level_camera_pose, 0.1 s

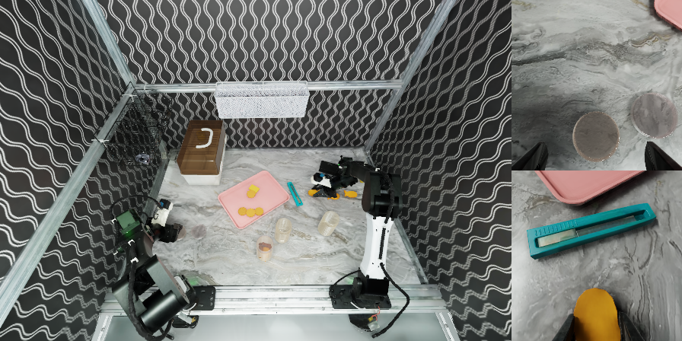R 278 873 565, -72 69 4, 4 -1 100, 34. L -346 798 365, 17 77 62, 97 0 -26, 76. Camera 893, -1 78 63, 100 1 0
R569718391428569504504499600034 L414699341517577562597500474076

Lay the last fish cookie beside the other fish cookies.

R569719390426567503504499600027
